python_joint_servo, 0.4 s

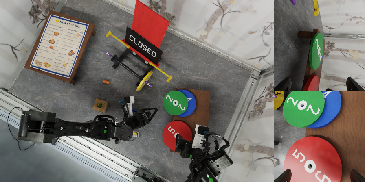R joints -26 68 51 -52 -32 -36, 260 -330 152, 48 36 -80, 34 -92 -21, 88. L joints -68 113 61 30 -34 -101, 286 -141 143, 81 -51 -30, 23 -19 95, 85. Camera 203 -118 1022, 16 9 -98, 46 -89 -1
right.servo_j([-0.452, 1.186, 0.884, -0.914, -0.555, -0.635])
right.gripper.move(0.088)
left.servo_j([-1.181, 1.974, 1.071, 0.531, -0.592, -1.761])
left.gripper.move(0.085)

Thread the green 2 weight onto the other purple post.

right.gripper.move(0.089)
left.servo_j([-1.214, 2.083, 1.148, 0.610, -0.662, -1.787])
left.gripper.move(0.086)
